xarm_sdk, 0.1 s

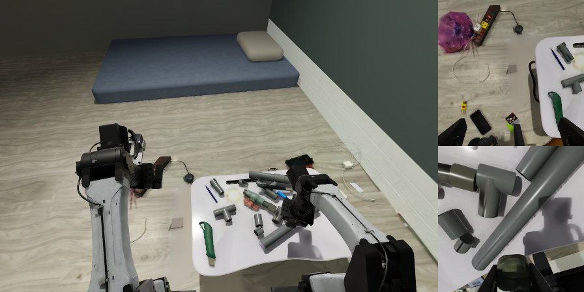R 219 -212 110, 2 1 -100, -40 -92 -2, 32. L 274 272 313, 48 -1 -88, -1 -100 1, 95. Camera -103 72 847, 69 -4 -72, -4 -100 2
right.set_servo_cartesian([219.4, -212.5, 110.3, -179.0, -1.1, -23.8])
right.set_gripper_position(289)
left.set_servo_cartesian([273.8, 272.2, 313.2, 179.4, -28.8, -0.2])
left.set_gripper_position(850)

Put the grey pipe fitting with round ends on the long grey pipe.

right.set_servo_cartesian([210.0, -289.2, 103.4, -180.0, 0.0, -17.2])
right.set_gripper_position(253)
